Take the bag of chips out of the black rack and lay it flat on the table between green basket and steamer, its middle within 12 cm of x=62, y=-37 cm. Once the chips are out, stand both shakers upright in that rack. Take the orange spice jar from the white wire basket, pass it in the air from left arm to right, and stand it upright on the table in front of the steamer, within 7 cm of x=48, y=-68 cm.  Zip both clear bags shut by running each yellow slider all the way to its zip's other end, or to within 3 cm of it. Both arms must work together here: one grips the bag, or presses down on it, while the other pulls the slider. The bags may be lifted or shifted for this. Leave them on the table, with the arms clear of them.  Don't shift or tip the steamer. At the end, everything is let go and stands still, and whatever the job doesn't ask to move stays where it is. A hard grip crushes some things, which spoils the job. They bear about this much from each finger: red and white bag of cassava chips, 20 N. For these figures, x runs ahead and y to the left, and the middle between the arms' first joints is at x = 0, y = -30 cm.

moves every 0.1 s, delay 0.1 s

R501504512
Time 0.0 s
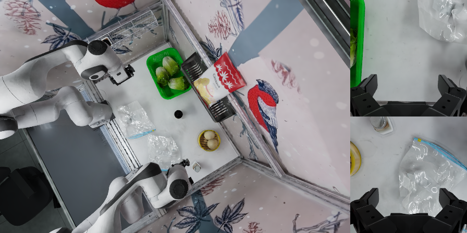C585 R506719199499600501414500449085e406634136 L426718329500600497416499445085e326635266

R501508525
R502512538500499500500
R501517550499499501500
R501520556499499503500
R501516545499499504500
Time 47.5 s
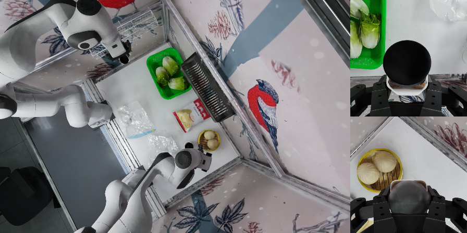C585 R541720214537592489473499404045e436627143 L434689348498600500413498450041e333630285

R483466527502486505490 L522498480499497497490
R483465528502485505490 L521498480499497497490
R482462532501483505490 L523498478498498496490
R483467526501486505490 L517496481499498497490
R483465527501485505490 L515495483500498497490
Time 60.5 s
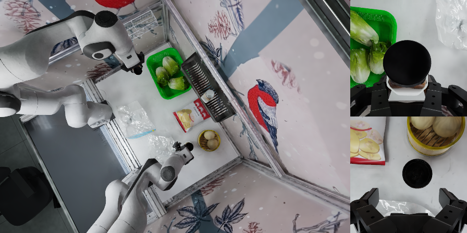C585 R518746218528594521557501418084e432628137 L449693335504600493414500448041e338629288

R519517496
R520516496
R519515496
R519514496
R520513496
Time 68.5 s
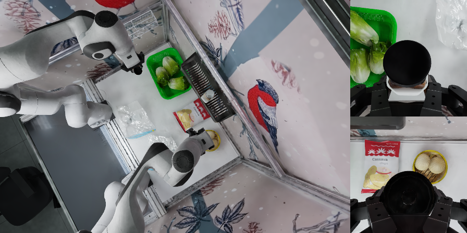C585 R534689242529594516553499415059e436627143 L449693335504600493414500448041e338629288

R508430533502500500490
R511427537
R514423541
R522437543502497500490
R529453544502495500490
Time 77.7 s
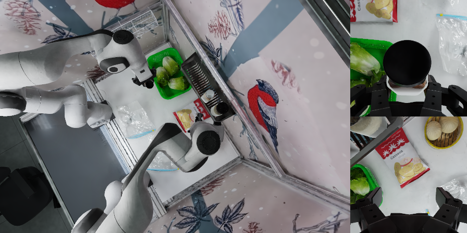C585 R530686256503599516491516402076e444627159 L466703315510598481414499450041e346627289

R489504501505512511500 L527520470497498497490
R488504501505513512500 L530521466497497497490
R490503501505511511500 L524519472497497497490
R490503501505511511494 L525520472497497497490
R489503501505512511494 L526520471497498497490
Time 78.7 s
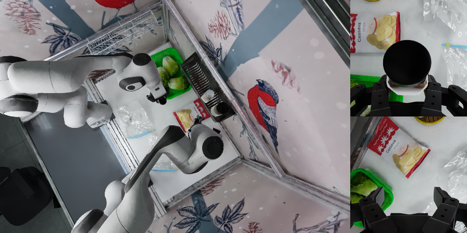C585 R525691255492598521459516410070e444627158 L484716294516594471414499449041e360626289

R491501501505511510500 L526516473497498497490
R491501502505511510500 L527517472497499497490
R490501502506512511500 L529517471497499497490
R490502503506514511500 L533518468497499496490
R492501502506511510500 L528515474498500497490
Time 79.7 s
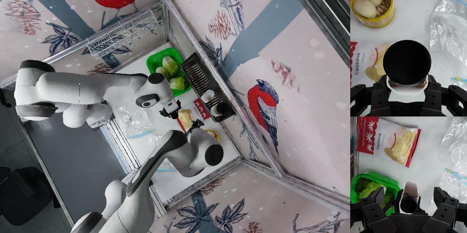C585 R519696254482594528430508429070e442627156 L501728273521590462415498448041e377629285

R487512506507520513500 L524513479498501496490
R487516507507520513500 L521510483499500497490
R488517509506514510500 L515506489
R490515510506509507500 L510502494
R492511511505505505500 L507500498
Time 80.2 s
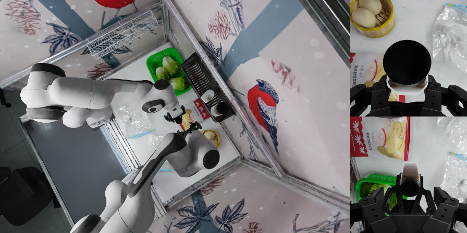C585 R515704255478591534417500445070e441627154 L507732267522589460415498448041e383631284

R494507513505504504500 L505499499
R495504513505503503500 L504499499
R497503513505502503500 L504499499
R498503512505502503500 L503499499
R498503512505502503500 L502500499
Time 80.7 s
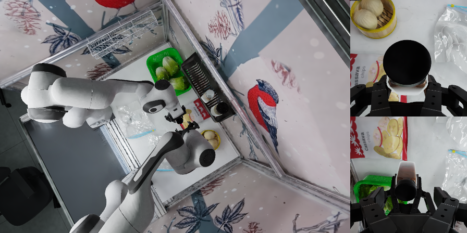C585 R513708256478591535416500446070e441627154 L508731267524589460415499448041e384631284

R498504513505502503500
R499502512504502503500
R500499512504501503500
R501497511504501503500
R502496511504501502500
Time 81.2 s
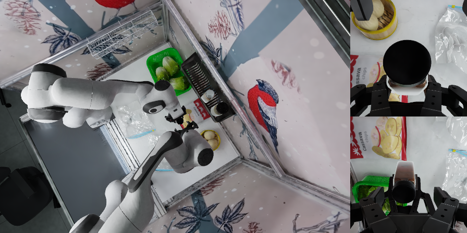C585 R512710257477591535415500447070e441627154 L508731267524589460415500448041e384631284

R502496511504501502500
R502496511504501502500
R502497510504501502500
R503498507503500502500
R504499505
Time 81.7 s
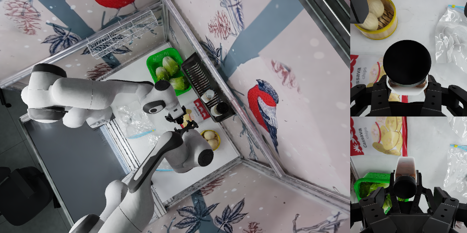C585 R512709259476589539414500449070e441627155 L508731267524589460415500448041e384631284

R504500503
R504500502
R503500500
R502500499
R501500498
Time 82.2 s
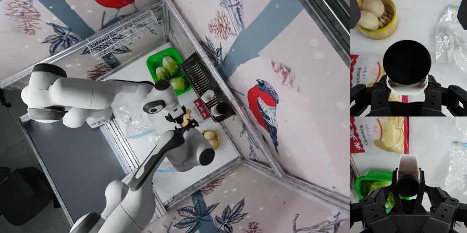C585 R513710260476589540415500448070e442627156 L508731267524589460415500448041e384631284

R499499497
R498499498
R498499498
R498499499
R499499499
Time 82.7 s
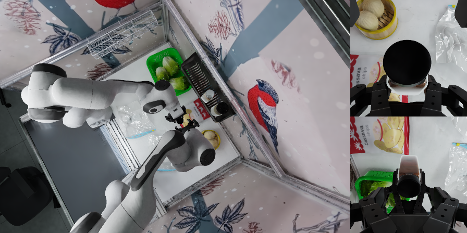C585 R513710260476589539415500448070e442627156 L508731267524589460415500448041e384631284

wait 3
R498508501
R497517504
R495526507500500499492
R494533510499500499492
R494532511499500499492
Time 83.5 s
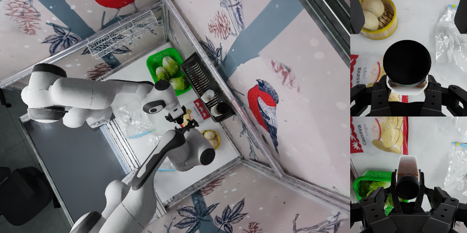C585 R512713260475588539415499448063e442627157 L508731267524589460415500448041e384631284

R494528512
R495520511
R496515509
R497510507
R497507505
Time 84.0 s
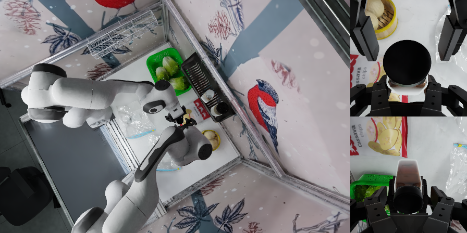C585 R511720262474589538415498447062e444627160 L508732267524589460415500448041e384631284

R497506505
R497505505
R497505504
R497505504
R497505504501501498460
R497504502500501499460
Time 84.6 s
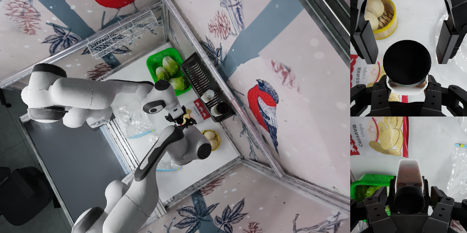C585 R511720263475589539415499448062e444627160 L508732267524589460415500448041e384631284

R498502501500500499460
R499500499500500500460
R500499499500500500460
R500499499500500500460
R500499499500500500460
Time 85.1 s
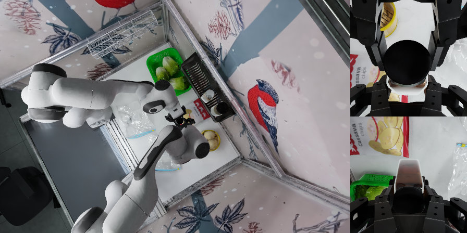C585 R510721264476589539415500448041e444627160 L508732267524589460415500448041e384631284

hold
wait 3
L500499499500500500523
L500499499500500500523
L500499499500500500523
L500499499500500500517
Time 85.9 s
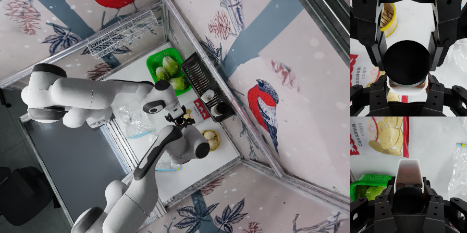C585 R510722264476589539415499448041e444627160 L508731267524589460415500448060e384631284

R501498500
R501497500
R501497500 L498501501
R501497500 L498501501
R501497500 L498501501
R501498500 L498501501
L498501501
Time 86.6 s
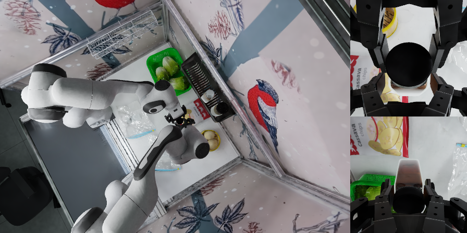C585 R510721264476589539415500448041e444627160 L508731267524588460415500448064e384631284

L498501501
R507500489 L492500511
R514500478 L486499521
R521502466 L478499527
R524504456 L472499529501502501500
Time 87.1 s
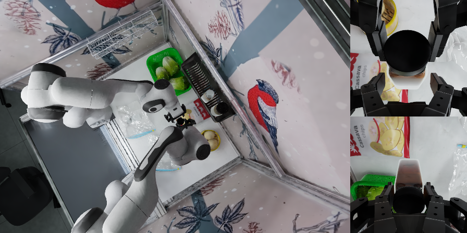C585 R513721261476589540414500448041e444627159 L506732270524589460415499447064e382630284

R524506452 L469499526501503502500
R521511452 L464504517502504504493
R519516453 L460509510504505506493
R518519454 L456514506506506507493
R511516465497498500490 L466511504505505506500
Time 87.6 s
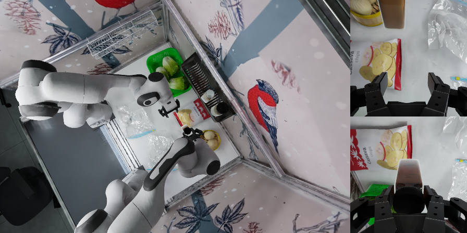C585 R524724245476588542414501449041e445627157 L495734276518590460414495450057e376629286

R512517465497498500490 L464512503505505506492
R514519465497498500490 L461513503506505508492
R517522460497498500490 L455516502507506509492
R514519467497498500490 L465512503506504507500
R516521465496498500490 L464512502506504507491
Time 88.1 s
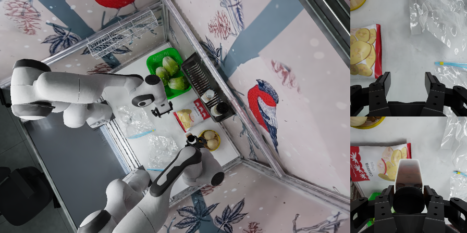C585 R529728234477587543414502450041e446627156 L481739275507592462411489456048e371628286

R518523464496498500490 L461512501507504508492
R521526461496498501490 L455515501508505509492
R516523468496498501490 L465510501507503507500
R517524466496497501490 L464511501507504507492
R519524465496497501490 L462511502507504508492
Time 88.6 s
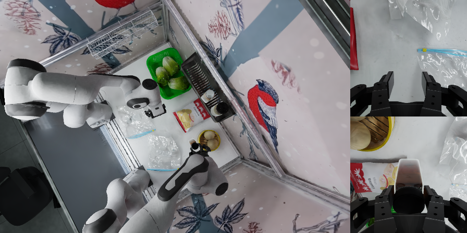C585 R536734223478588543413502450041e449627156 L468744274496594466410482460040e367627286

R521525461496497501490 L456514503508505509492
R518521469496498502490 L466510503507503507500
R519521469496499502490 L465511503507504507492
R520521471496500502490 L462511504507504507492
R522523469496500501490 L457514504508505508492
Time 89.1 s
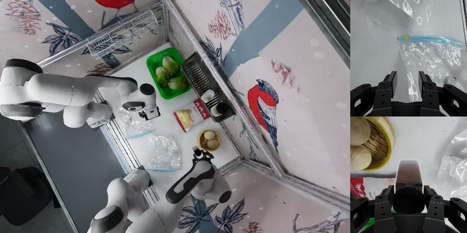C585 R541740212478588542413502451041e453628158 L455750273484594470410474465025e363627286

R517519476496499501490 L467510504507503506500
R517521478496502501490 L466510504507504506492
R516522480495505500490 L463511504507504507492
R517525480494507500490 L458513505508505508493
R514521485495506500490 L468509505507504506500
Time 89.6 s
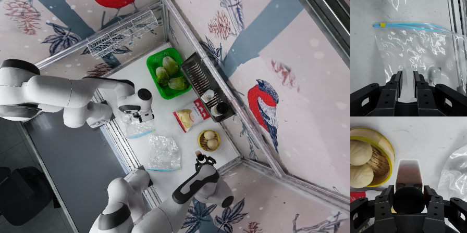C585 R547745203481590540411502454041e456629159 L441755272473593475411466469016e361626285

R511523487494508500490 L467510505508504506492
R510524489493511500490 L465510505508505506492
R510526489492514500490 L460512504508505507492
R507522491494512500490 L469509504507504505500
R505520493494510500490 L471508505507504505492
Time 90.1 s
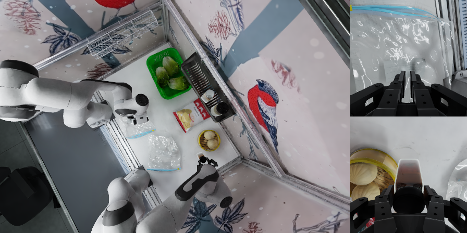C585 R551751199487592536407501464041e459630161 L427761271463591481413459472008e359626285

R503518495495509501490 L475506505507504504492
R503516497495509501490 L477505505507504504492
R503515498496508501490 L480505504507504503500
R503514499496507500490 L484504504506503502500
R502513500496505500490 L487502504506503502500
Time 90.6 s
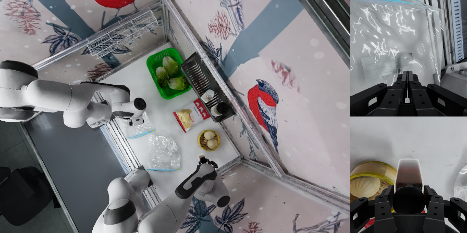C585 R552754197491594534404501472041e460630162 L418764271456589485415454474001e358626284

R501512501497505501490 L490501505506503501499
R501512502497505501490 L491500504506503501499
R501511502497504501490 L494499504505503500499
R502513501496505501490 L497498504505502499499
R502515501496506500490 L499498504504502499499
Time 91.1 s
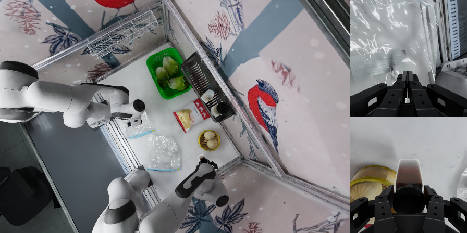C585 R553756196492594533403501475041e460630162 L414766271454588487416452475001e358626284

R502515501496506500490 L501497504504502498499
R501513501496505501490 L502497504504502498499
R500511502497504501490 L502497504504502498499
R500509503498503501490 L502497503504501499499
R500508503498502501490 L501498501
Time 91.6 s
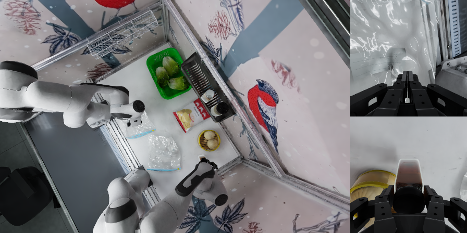C585 R553757195494595532402501479041e461631163 L415765272454588489415453475001e357626284

R500508503498502501490
R500508503
R500506502
R500503501
hold
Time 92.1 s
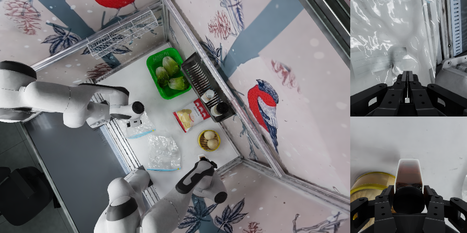C585 R553760196494595530402500480041e461631164 L415765272455589491415454474001e356626284

R501498499
R502497499
R501497500
R501497500
R501497500
R501498500
R500498499
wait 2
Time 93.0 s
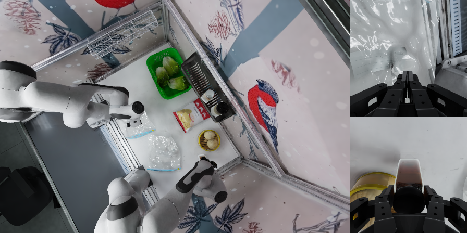C585 R553760196494595530402500480041e462631165 L415765272454589491415454474001e356626284

hold
R499508499
R499516499
R499525499
R499533499
R500534498
R500532498
R501526499
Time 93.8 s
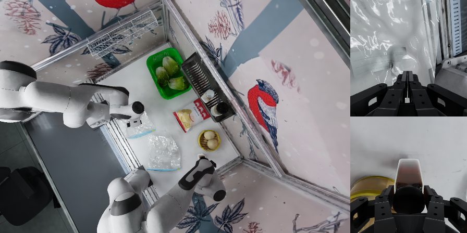C585 R553766196493595530402499482041e465633167 L415765272454589491415454474001e356626284

R502520499
R502513500500498499518
R502510499500498499518
R502510499500498499518
R502510499500498499514
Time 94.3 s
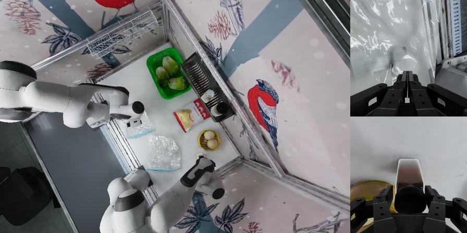C585 R552769196493595530402499482058e467634169 L415765272455589491415454474001e356626284

R502510499
R502510499
R502510499
R501508499
R501505500
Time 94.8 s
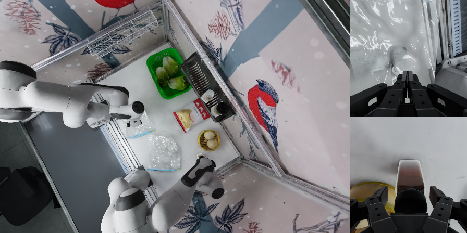C585 R553771196494595530402499481059e468634170 L415765272455589491415454474001e356626284

R502501501
R502498501
R501497501
R500485496
R500474492
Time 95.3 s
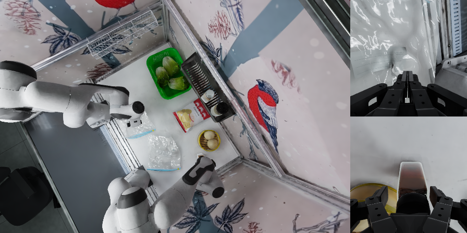C585 R554772196494595530402500480059e468635170 L415765272454588491415454474001e356626284

R495462492
R488453493
R475455503
R463461513
R457472517
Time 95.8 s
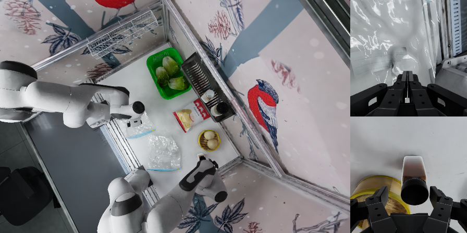C585 R554760197495595531402502480059e463632165 L415765272454588491415453474001e357626284

R450479522
R447482525
R447483526
R457486519
R458485518
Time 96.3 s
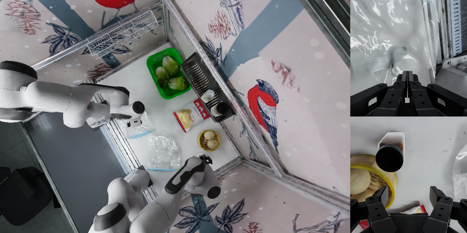C585 R541754207493595532402500480059e452628159 L415765272454588491415453474001e357626284

R457485518
R455484520497502500500
R450484522496504501500
R448484523495506502500
R455487516496506502500
